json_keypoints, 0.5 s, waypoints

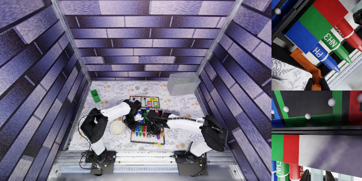R 156 -34 50, 1 32 -95, -22 -92 -31, 24. L 158 86 80, -32 -16 -93, -68 -65 34, 14. Camera -143 68 886, 65 0 -76, 0 -100 0
{"right": {"points": [154.5, -72.5, 163.6, 160.4, -14.2, 56.6, 150.8, -54.8, 42.9]}, "left": {"points": [196.8, 104.6, 192.4, 146.8, 74.9, 86.1, 169.7, 97.0, 74.5]}}

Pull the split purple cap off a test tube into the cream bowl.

{"right": {"points": [153.7, -71.2, 162.5, 158.9, -13.7, 55.1, 149.6, -53.4, 42.0]}, "left": {"points": [196.7, 104.6, 192.3, 151.3, 79.5, 83.6, 164.8, 92.6, 76.8]}}
